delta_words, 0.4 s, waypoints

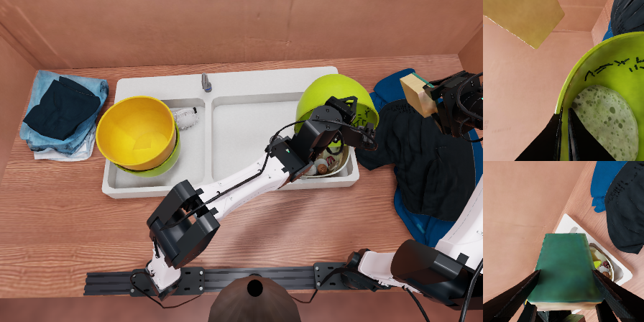R 374 519 347, -18 68 71, 50 69 -53, 55. L 239 585 383, 67 15 73, -8 99 -13, 5. Camera 887, -3 93 38, 100 4 0

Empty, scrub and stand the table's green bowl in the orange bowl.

R right 0 close 40 L left 55 up 15 away 19 tipnear 13 ccw 14 tipright 14 close 5
